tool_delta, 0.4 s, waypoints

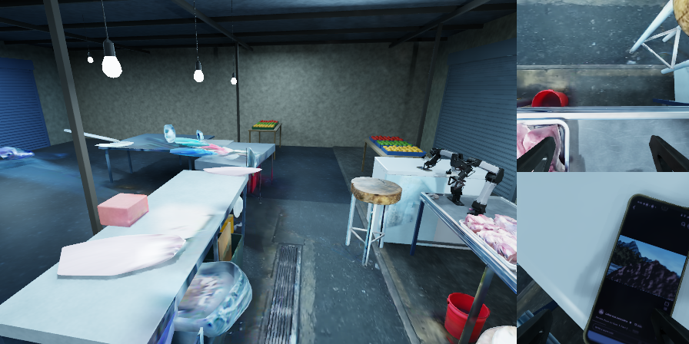R 1883 861 2855, -28 87 40, 84 2 54, 91. L 1609 778 2069, -46 88 10, 18 -2 98, 92. Camera 1082, 0 30 95, 100 0 0

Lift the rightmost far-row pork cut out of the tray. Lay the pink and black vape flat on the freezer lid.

R456387447532508446501
